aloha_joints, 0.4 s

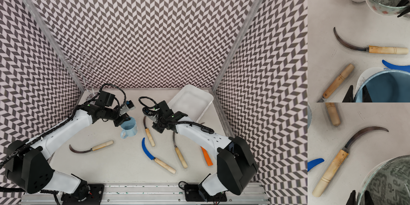R joints 36 91 67 -32 0 -25, 331 -66 143, 43 33 -84, 82 -53 22, 10. L joints -22 90 72 -39 23 35, 342 97 181, 30 -55 -78, -89 -45 -3, 11. Camera -42 -58 798, 63 1 -78, 0 -100 -1
[-0.380, 1.570, 1.249, -0.681, 0.409, 0.618, 0.12, 0.628, 1.592, 1.165, -0.556, -0.002, -0.432, 0.11]

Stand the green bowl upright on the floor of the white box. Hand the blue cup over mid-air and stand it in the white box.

[-0.536, 1.899, 1.644, -0.940, 0.550, 0.915, 0.00, 0.263, 1.668, 1.291, -0.636, -0.289, -0.880, 0.00]
